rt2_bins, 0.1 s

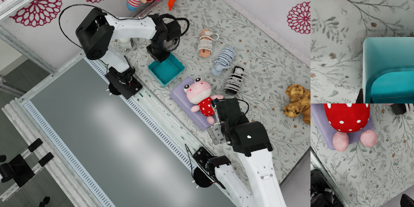R 120 -192 193, 35 -4 -93, 88 -31 35, 91. L 181 242 56, 1 -6 -100, -5 -100 6, 3. Camera -134 -61 863, 17 18 -97, 72 -69 0

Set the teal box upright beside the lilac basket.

0 128 128 128 128 128 128 0 128 128 126 128 128 128 255
